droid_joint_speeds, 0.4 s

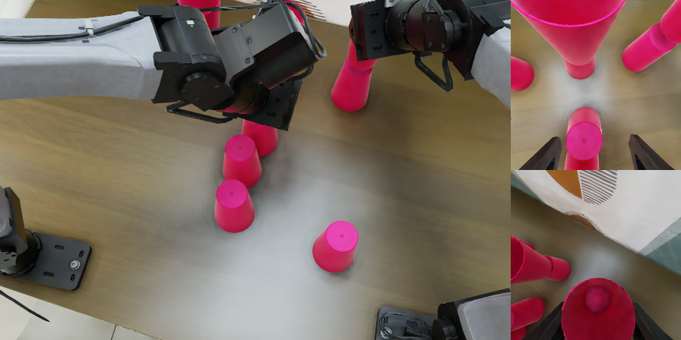R joints 25 85 69 -32 -1 -1, 369 -131 181, 59 30 -75, 44 -90 -1, 61. L joints -58 97 75 -42 -18 -46, 262 -2 125, 49 -18 -85, -17 -98 11, 64. Camera -96 -68 705, 39 9 -92, 21 -98 -1

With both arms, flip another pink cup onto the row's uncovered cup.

[0.00, 0.00, 0.00, 0.00, 0.00, 0.00, 0.36, 0.00, 0.00, 0.01, -0.01, 0.00, 0.01, 0.31]
